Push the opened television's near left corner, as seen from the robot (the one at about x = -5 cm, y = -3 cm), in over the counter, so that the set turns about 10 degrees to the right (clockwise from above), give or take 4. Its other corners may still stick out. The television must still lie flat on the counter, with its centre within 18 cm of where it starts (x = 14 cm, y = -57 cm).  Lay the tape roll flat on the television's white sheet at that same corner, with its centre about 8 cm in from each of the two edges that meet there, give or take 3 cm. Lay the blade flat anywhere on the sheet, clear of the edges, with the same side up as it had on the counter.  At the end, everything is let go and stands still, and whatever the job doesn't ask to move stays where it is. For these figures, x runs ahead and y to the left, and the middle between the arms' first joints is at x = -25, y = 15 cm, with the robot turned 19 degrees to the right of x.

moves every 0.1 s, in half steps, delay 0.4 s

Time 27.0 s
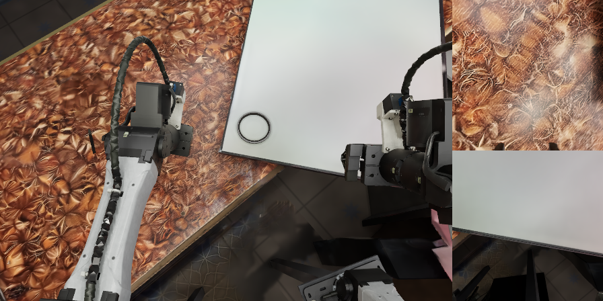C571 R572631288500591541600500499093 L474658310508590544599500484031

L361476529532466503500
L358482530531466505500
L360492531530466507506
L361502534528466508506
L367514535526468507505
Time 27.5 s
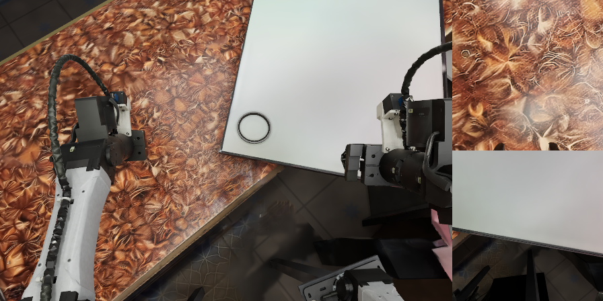C571 R572631288500591541600500499093 L446663307497589545600500508031

L375524532523470507500
L413504534521480507500
L447480538523488507500
L472462542523496507500
L480458544523498507500
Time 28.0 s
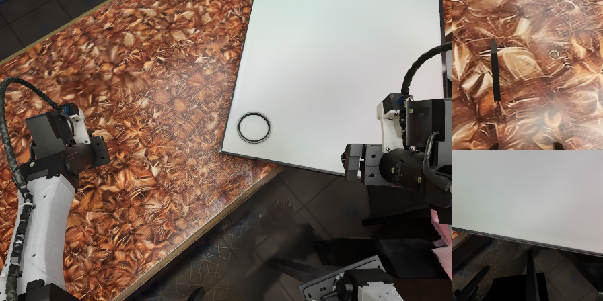C571 R572631288500591541600500499093 L421671305485587547596500529037

L482460540521498507500
L484462539521498507500
L484464535520498506500
L487468529515498506500
L491474522512500504500
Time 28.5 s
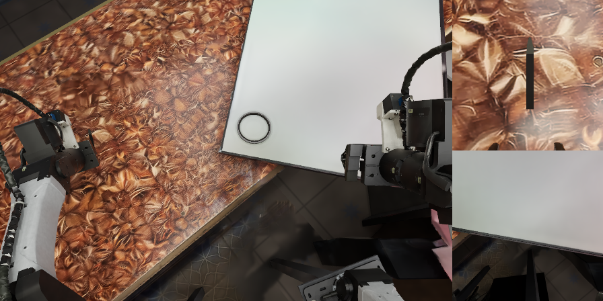C571 R572631288500591541600500499093 L413675304481587546593501536038

L494480515508500502500
L499490506
hold
hold
hold
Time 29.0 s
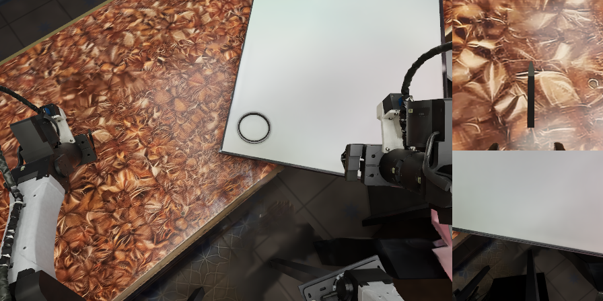C571 R572631288500591541600500499093 L412671308479583552593501537038

L497522514
L492546529498502499500
L489570544
L488592545496504498500
L493588530
L496568521
L498544512
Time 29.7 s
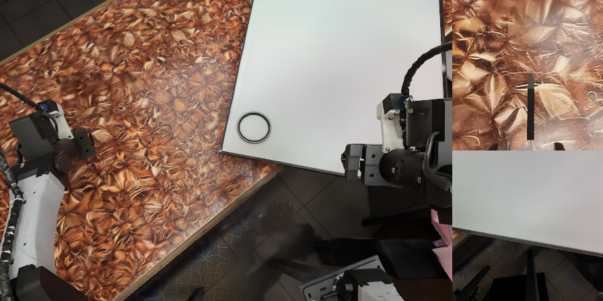C571 R572631288500591541600500499093 L410672312478581555593500537038

L499530511
L501530507
L503536499
L505544496
L506546492494502499500
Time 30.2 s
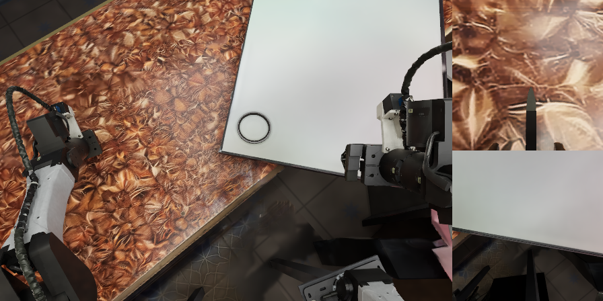C571 R572631288500591541600500499093 L409684317480582554593500536038

L507546490494502499500
L508544488492502498500
L509540487492502498500
L509538487492502498500
L509538487492502498500
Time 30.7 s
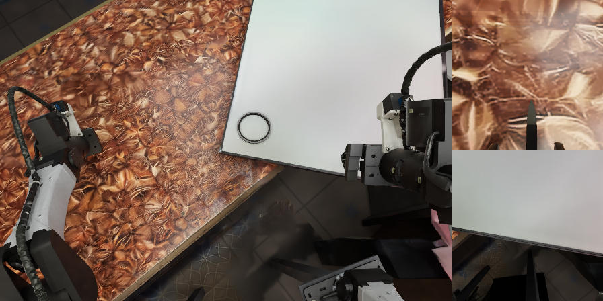C571 R572631288500591541600500499093 L408685319478580556593500536038

L509538487491502500500
L509536487492502498500
L507524490494502499500
L505516491
L505516491
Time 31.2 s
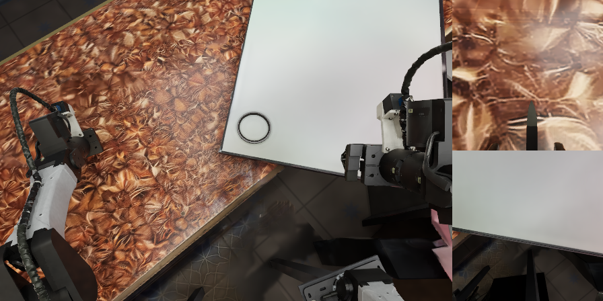C571 R572631288500591541600500499093 L408686319479580556593500536038

L505514491
L505514491494500499468
L505514491494500499468
L506514492495500497485
L509514491495502497500
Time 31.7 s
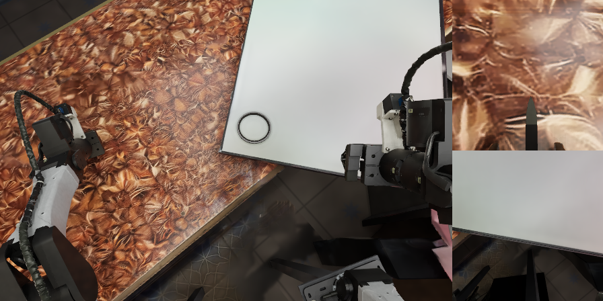C571 R572631288500591541600500499093 L408688318479580556593500536038

L508514493495502497500
L508514493495502497500
L506514492495500497500
L506514492495500497500
L508514493496500495500
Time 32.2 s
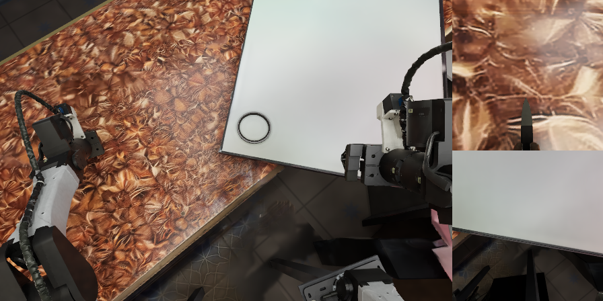C571 R572631288500591541600500499093 L408688318478580556593501536007

L509514491496500495500
L508514493495500497500
L509514491495500497500
L506514492496500495500
L507514490496500495500
L509482491496500495500
L508450493495500497500
L514410491495502497500
L519370494
L551352497503510499500
L579334509510516503500
L607336515516520504500
L624352517518524505500
L626376513516524504500
L623396505512524502500
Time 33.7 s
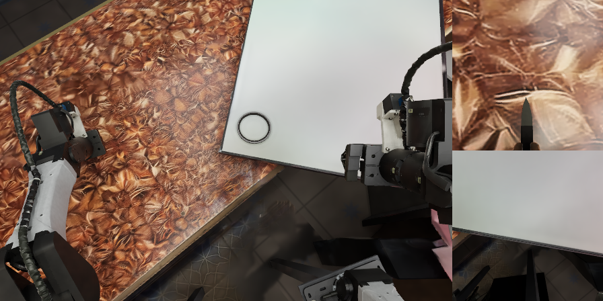C571 R572631288500591541600500499093 L414683315483586548594501533007

L623410503513522500500
L623414503513522500500
L626420505515522501500
L628420510518522500500
L626426509518522500500
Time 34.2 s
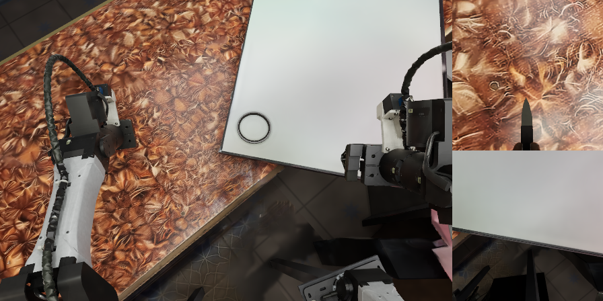C571 R572631288500591541600500499093 L441669318492585551599501514007

L623426510519522498500
L623426510517520498500
L624426513518520496500
L626426518518520496500
L627428525520520497500
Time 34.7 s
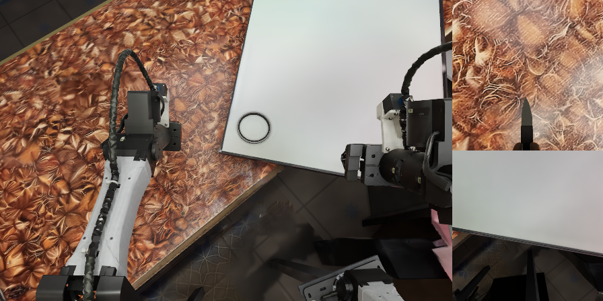C571 R572631288500591541600500499093 L467668317502586551600501495007

L627442525516520495500
L627456521513520496500
L629460517511520497500
L629456517511520497500
L629452520512520495500
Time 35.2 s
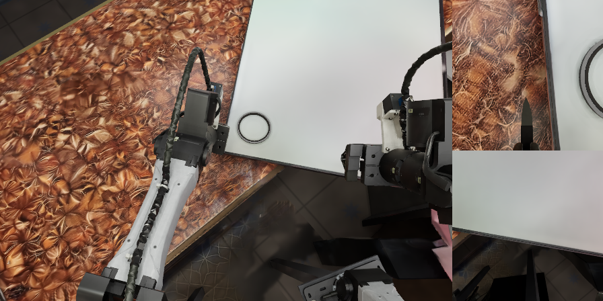C571 R572631288500591541600500499093 L499664316514585551596500473007

L626452518510520494500
L603462515509516496500
L582472511509510496500
L559488508506504497500
L548496511507500495500
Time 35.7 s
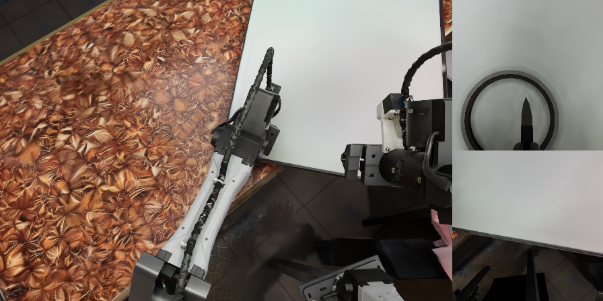C571 R572631288500591541600500499093 L528665317524584548589500455007

L531496518509496496500
L517492520510494494500
L509480525514494491500
L505482525514494491500
L501486523513494493500
